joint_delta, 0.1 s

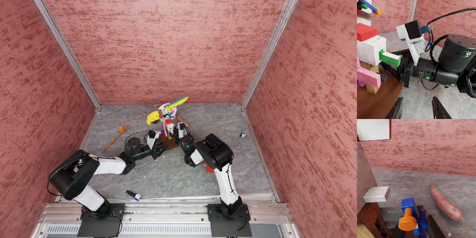R joints 33 124 45 71 13 5, 447 -56 94, 93 35 -12, 34 -94 -3, 23. L joints -32 93 29 50 26 -9, 305 14 148, 49 -84 -22, -81 -53 24, 35. Camera -124 -60 889, 64 0 -77, 0 -100 0

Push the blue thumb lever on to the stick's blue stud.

R506499504491522450477
